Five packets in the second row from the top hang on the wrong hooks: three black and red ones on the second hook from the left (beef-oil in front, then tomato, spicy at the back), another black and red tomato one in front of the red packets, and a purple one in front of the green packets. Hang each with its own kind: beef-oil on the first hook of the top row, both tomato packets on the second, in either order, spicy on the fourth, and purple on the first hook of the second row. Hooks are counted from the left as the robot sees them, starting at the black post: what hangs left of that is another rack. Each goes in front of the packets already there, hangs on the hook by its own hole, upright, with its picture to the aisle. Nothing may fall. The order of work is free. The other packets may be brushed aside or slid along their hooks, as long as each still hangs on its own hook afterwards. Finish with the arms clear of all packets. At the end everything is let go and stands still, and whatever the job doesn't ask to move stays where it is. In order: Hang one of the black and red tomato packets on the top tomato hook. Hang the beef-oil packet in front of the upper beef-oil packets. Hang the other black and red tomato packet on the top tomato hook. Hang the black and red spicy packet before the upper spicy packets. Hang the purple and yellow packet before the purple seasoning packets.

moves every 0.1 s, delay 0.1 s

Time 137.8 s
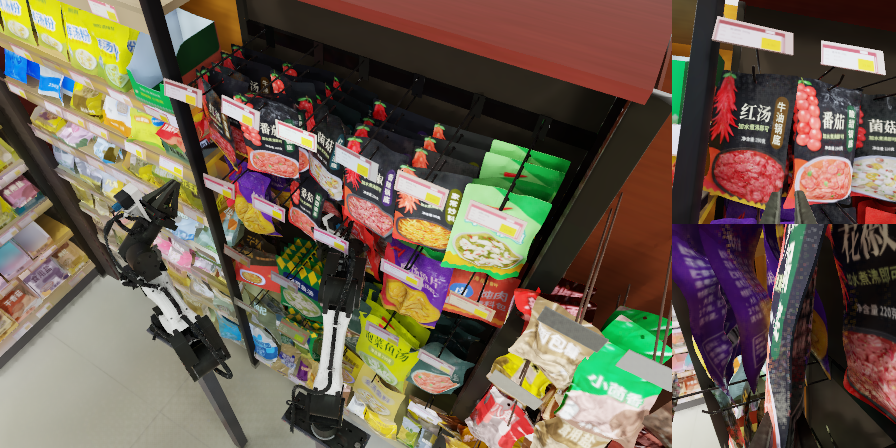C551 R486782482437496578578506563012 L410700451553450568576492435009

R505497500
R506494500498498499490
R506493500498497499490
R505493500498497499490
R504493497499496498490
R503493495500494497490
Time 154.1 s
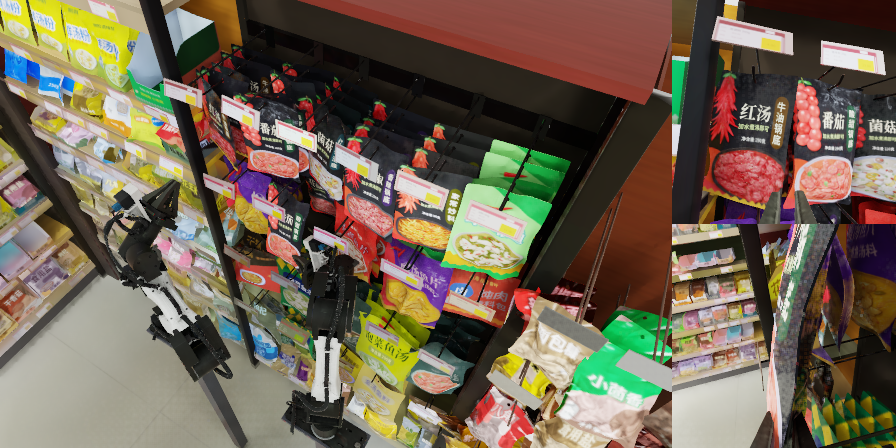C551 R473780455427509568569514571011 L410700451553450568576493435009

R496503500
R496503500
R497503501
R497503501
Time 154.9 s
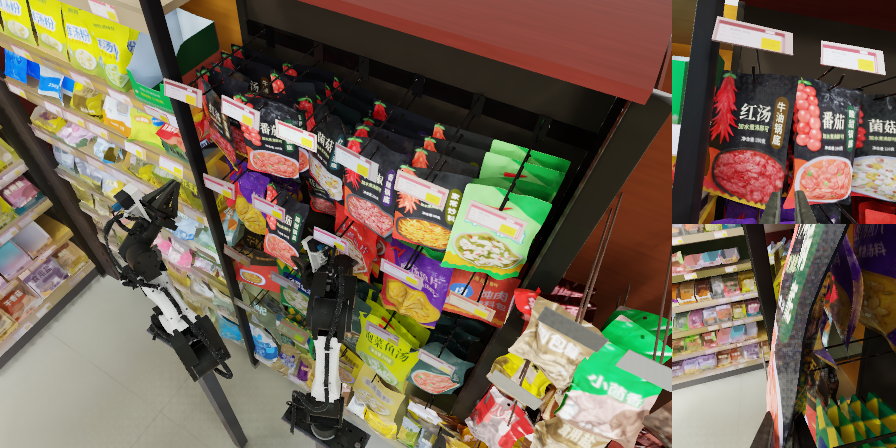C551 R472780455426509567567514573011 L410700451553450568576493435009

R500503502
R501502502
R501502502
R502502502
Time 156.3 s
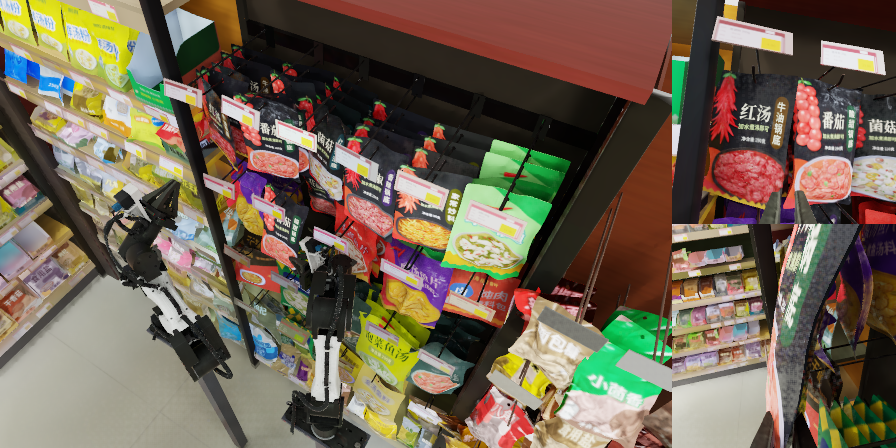C551 R470781455425509565566512574011 L410700451553450568576493435009

R504501494505498498490
R501501490505496498490
R499501487505496498490
R498501484506496498490
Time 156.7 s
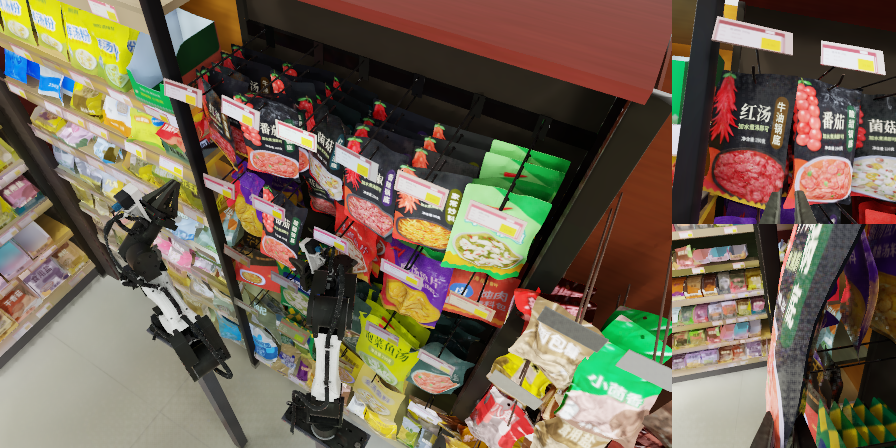C551 R470781454423508563564509577011 L410700451553450568576493435009

R498498483505496499490
R497495481505495499490
R498492483503497500490
R498489483503498500490
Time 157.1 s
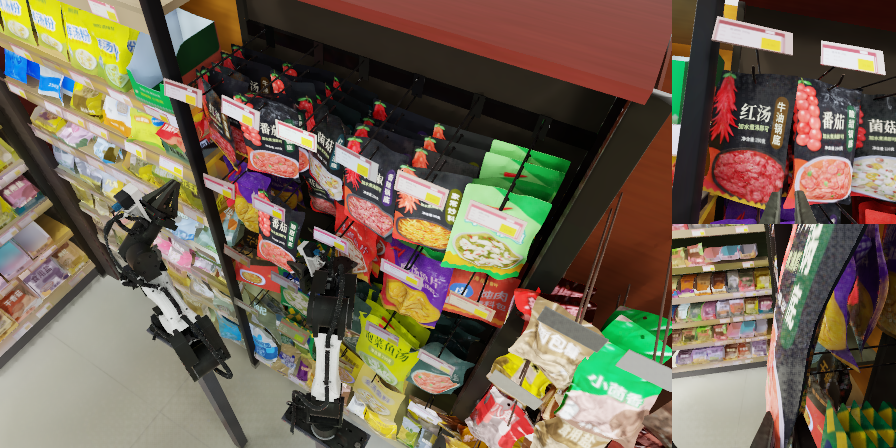C551 R468781451420508559559507580011 L410700451553450568576493435009

R498487483502498500490
R503490486496502502490
R507495487492504502491
R505493486493504502491
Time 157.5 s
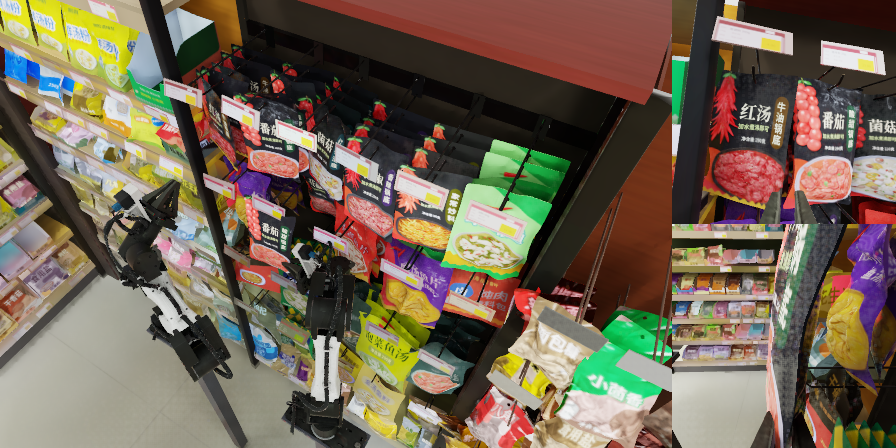C551 R465778448416505554554501584010 L410700451553450568576493435009

R505492486494504502491
R504492486495504502491
R504492489496504501491
R505493491497504501491
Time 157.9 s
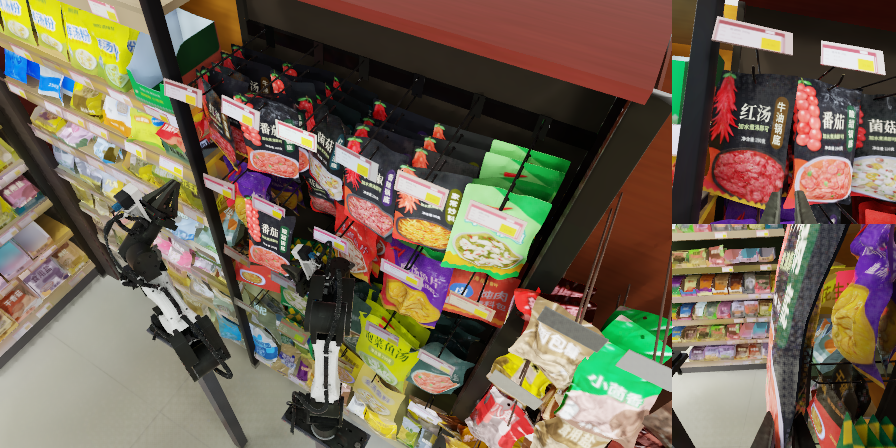C551 R465778446416506554554505584010 L410700451553450568576493435009

R505493493499504501491
R505493493499504501491
R505493493499504501491
R506493493499504501491
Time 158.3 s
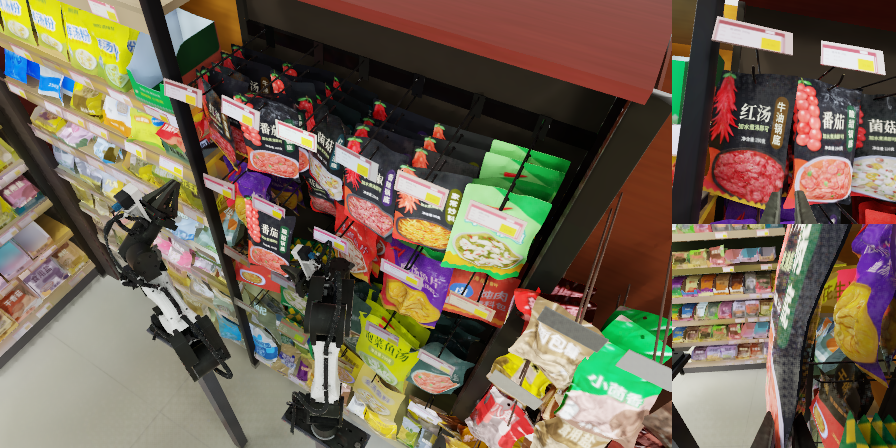C551 R465777445416507554554506584010 L410700451553450568576493435009

R506493495500504500491
R506494499501503500491
R505495502502503499491
R505495503503502499491
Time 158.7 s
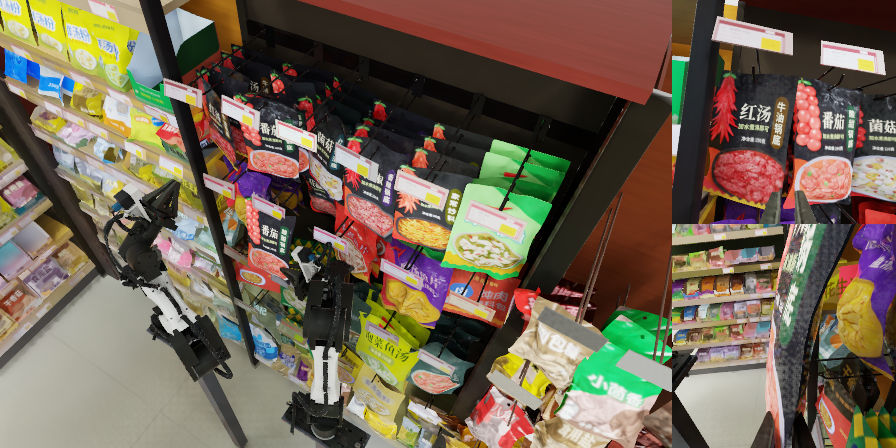C551 R465777443416507554555509583010 L410700451553450568576493435009

R505495503503502499491
R505495504503502499491
R504495504503502499491
R502495503503501499491
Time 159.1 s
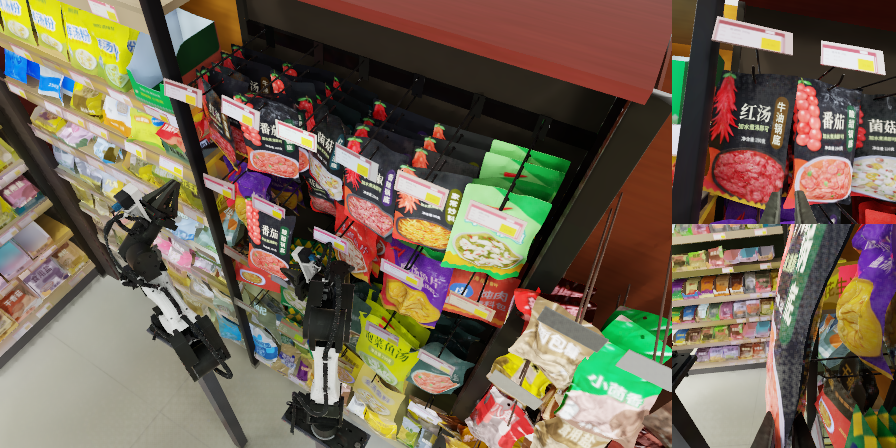C551 R465777443417508555555509583010 L410700451553450568576493435009

R502495503503501500491
R501495503
R501495503
R501495503
R501496503
R501495503
R501495503
R501495503
R500496502
R500496502
R501499502501501500491
R501503501499502501491
R499510499498503501491
R498518497496505502491
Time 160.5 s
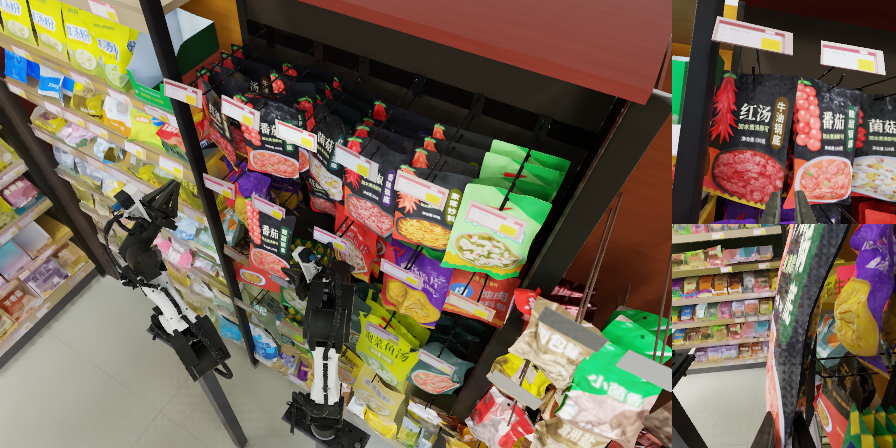C551 R466777443417508555556508583010 L411700451553450568576493435009

R497525495495506503491
R494533494493506503491
R492539491491506503491
R490545487488505503491
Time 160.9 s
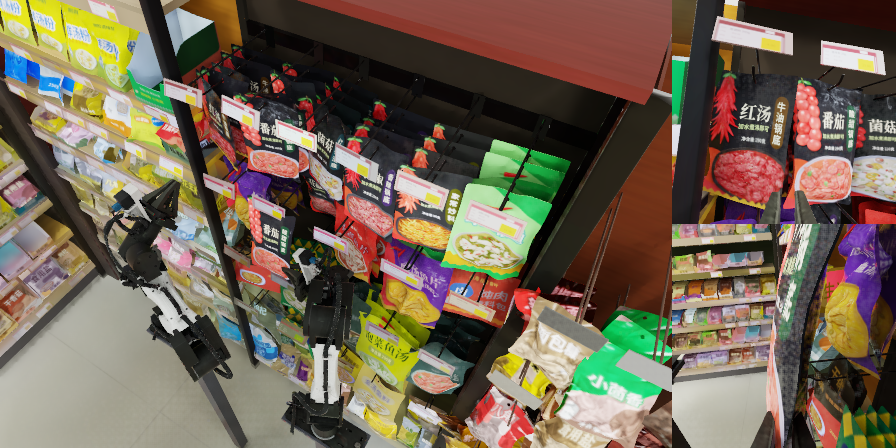C551 R466777444421504562562506579010 L411700451553450568576493435009

R488547481486504502491
R485548475483503501491
R483546470485502499491
R483543469487500497491
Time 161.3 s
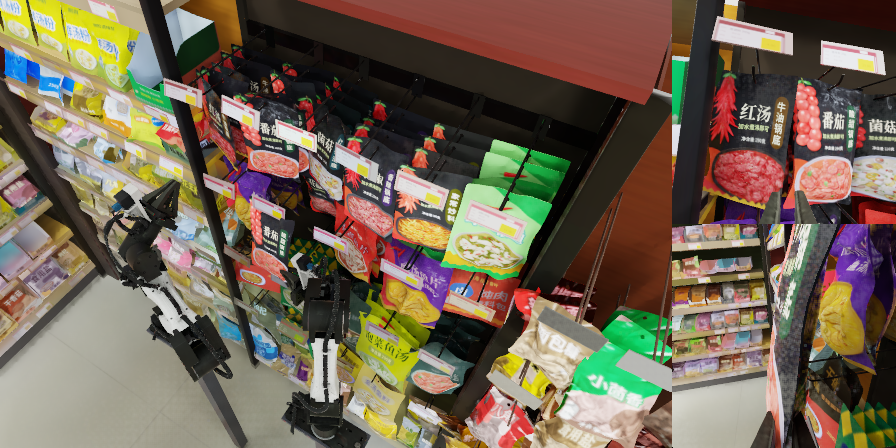C551 R463781441425503566566509575010 L411700451553450568576493435009

R486536472491499496491
R491532478491501496491
R497532482488503497492
R498532483488503497492
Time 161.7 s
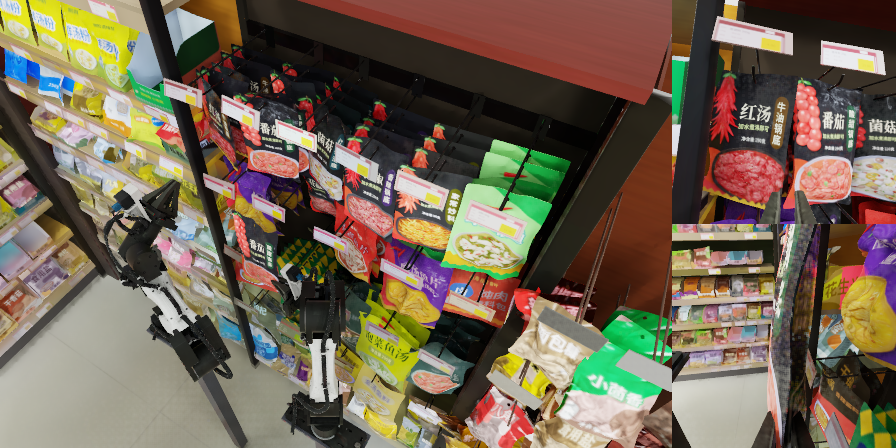C551 R458782436421503562562500579009 L411700451553450568576493435009

R499532484487504497492
R500535484486505497492
R500536484485505497492
R501536487484505498492
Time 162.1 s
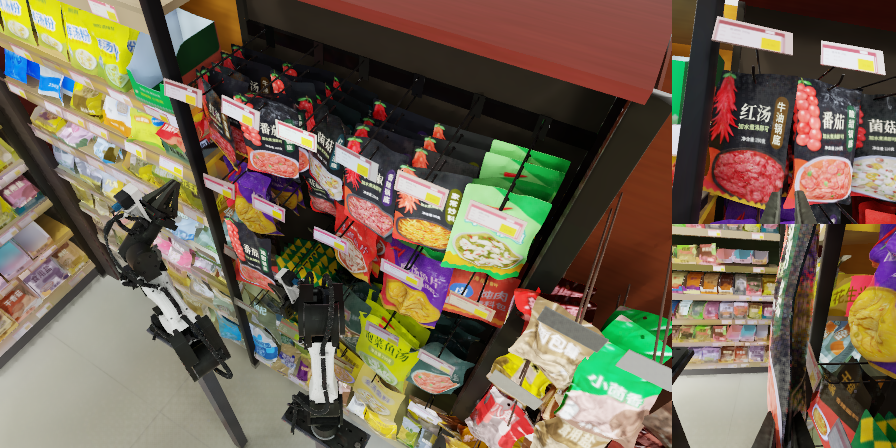C551 R456781433421503561561494579009 L411700451553450568576493435009

R503536490483506499492
R504536492482506500492
R505536492481506500492
R504536492481506501492
